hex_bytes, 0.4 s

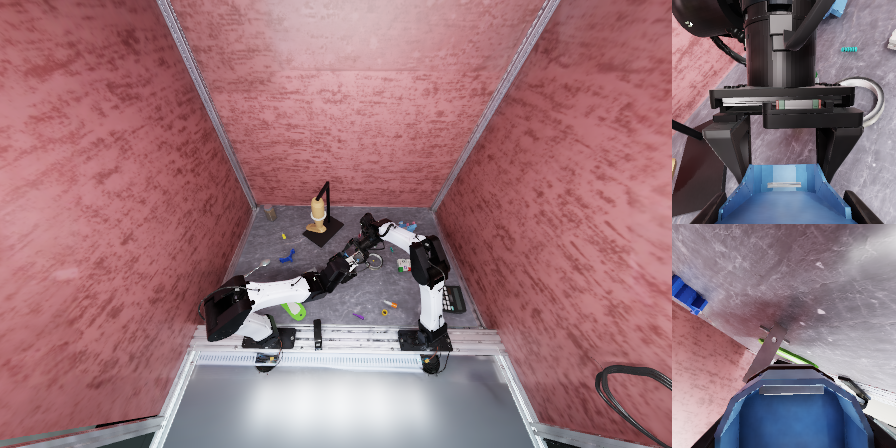R 63 769 441, -73 63 -28, 63 46 -62, 68. L 60 710 395, 45 46 77, 62 46 -63, 68. Camera 873, 1 77 64, 100 -1 0

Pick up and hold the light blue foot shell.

8008008008098137EC25C8017FA7FC800800800B5F
